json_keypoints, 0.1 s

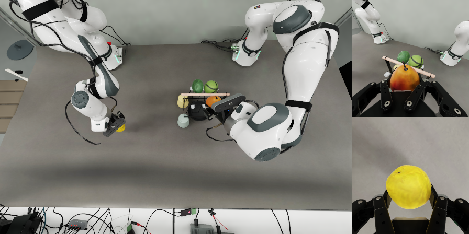R 545 -354 95, 1 1 -100, 71 -71 0, 64. L 490 191 292, -77 -25 -59, -37 92 8, 75. Camera 797 35 936, -34 -4 -94, 0 100 -4
{"right": {"points": [544.7, -355.4, 214.6, 515.8, -324.5, 94.8, 575.1, -384.0, 94.5]}, "left": {"points": [581.7, 221.4, 363.1, 472.0, 234.8, 296.4, 507.4, 146.8, 288.4]}}

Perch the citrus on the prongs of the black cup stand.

{"right": {"points": [541.5, -355.9, 212.7, 526.2, -340.1, 92.8, 556.5, -371.0, 92.7]}, "left": {"points": [563.3, 216.7, 331.7, 462.0, 214.8, 261.7, 481.3, 163.5, 256.8]}}
